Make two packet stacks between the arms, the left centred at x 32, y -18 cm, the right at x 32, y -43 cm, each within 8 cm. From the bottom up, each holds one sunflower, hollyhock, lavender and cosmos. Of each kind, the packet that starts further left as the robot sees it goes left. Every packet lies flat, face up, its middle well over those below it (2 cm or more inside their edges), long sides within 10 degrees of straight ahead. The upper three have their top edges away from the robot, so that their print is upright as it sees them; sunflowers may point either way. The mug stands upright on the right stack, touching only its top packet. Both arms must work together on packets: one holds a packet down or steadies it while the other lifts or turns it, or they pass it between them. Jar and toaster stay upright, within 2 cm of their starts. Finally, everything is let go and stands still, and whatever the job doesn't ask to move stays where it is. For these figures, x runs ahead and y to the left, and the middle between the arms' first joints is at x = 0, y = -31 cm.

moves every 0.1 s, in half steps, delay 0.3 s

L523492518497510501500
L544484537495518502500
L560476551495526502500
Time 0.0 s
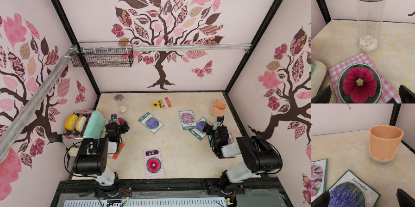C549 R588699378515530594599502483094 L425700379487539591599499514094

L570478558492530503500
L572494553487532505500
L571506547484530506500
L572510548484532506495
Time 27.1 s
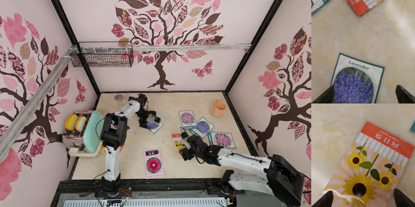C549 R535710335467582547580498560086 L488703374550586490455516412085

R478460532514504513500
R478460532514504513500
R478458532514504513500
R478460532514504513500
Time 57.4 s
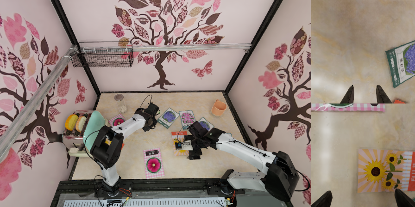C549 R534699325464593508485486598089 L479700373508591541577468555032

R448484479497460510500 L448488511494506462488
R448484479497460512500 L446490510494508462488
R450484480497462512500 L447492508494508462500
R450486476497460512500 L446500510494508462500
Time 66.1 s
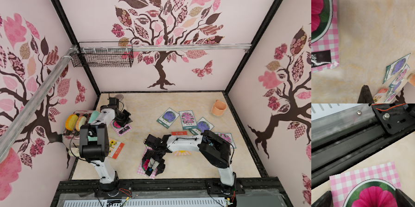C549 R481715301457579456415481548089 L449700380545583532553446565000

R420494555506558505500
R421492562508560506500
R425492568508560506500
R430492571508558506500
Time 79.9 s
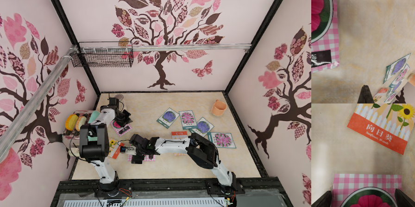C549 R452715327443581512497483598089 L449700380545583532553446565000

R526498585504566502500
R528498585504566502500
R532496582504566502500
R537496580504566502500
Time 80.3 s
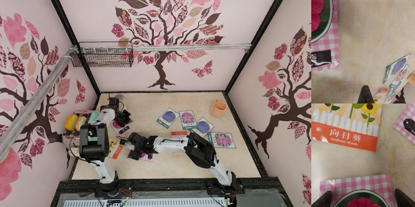C549 R451715336447580527523483596089 L449700380545583532553446565000

R533494569504550500500
R529492560504536500500
R521484539504524500500
R514474522504518500500
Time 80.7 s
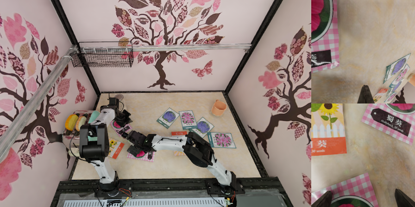C549 R453715344456581539546483587089 L449700380545583532553446565000

R520456501504514500500
R527438491506512501500
R541436489508512502500
R544434488509510504500
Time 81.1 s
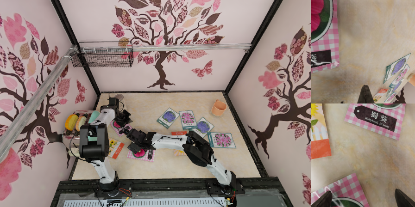C549 R455714347460581542553483583089 L449700380545583532553446565000

R543440494510510507500
R537452502510510507500
R531464506510510507500
R521468508509510509500
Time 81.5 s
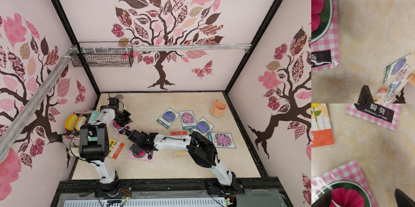C549 R460711343462583541553483583089 L449700380545583532553446565000

R515468510511510510500
R513464511510510511500
R513462511512508512500
R510460511512508512500
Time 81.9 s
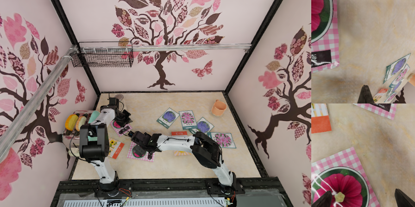C549 R465712341464584541553482583089 L449700380545583532553446565000

R506458514512508512500
R501456516512508512500
R499456515512508512500
R501456516510508511500
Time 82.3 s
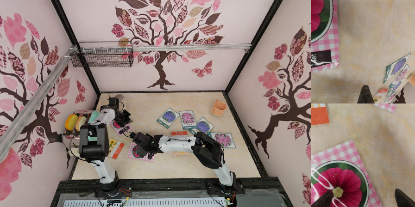C549 R467713341465584541553482583089 L449700380545583532553446565000

R502456514511508510500
R502456514511508510500
R502456514511508510500
R502456514511508510500
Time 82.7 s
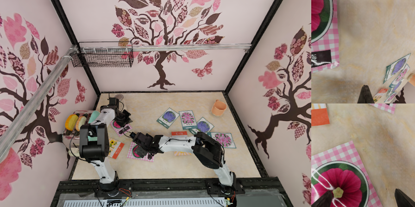C549 R467713341464584541553482583089 L449700380545583532553446565000

R502456514511508510500
R501456516511508510500
R500462513509508509500
R501476512507506508500
R503492508505504504500
R504496506
R502494505
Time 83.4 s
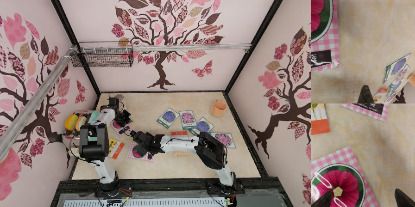C549 R466708342462581545556481581089 L449700380545583532553446565000

R499492506
R501492507
R502492505
R502492505
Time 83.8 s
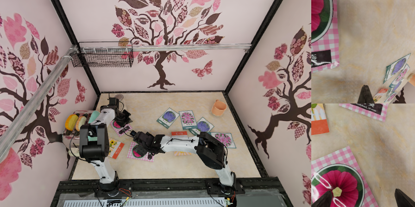C549 R467708342462581545556481581089 L449700380545583532553446565000

R502492505
R502492505
R502492505
R502492505
R500494504
R499496502
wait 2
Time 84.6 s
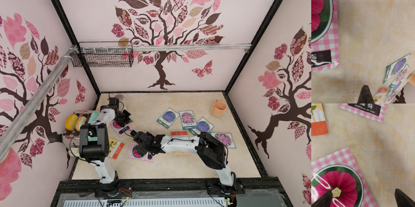C549 R467708342462580546557481580089 L449700380545583532553446565000

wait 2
R501502498500496496500
R502502496502490492500
R503504495502482486500
R506504492505472480500
R506504487505464476500
R505502485505456471500
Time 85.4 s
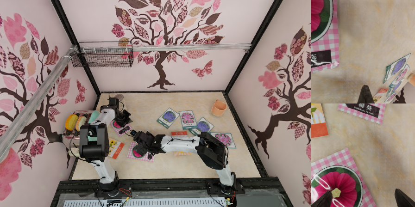C549 R467707343461580547556480580089 L449700380545583532553446565000

R506500483507450468500
R504498482508444466500
R508500479506440465500
R511502477505434462500
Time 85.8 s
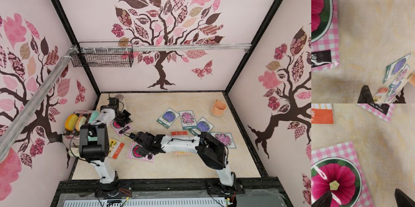C549 R468708341463582544541472587089 L449700380545583532553446565000

R514504476506430461500
R515502474506426461500
R518502471504422460500
R519502469503420461500
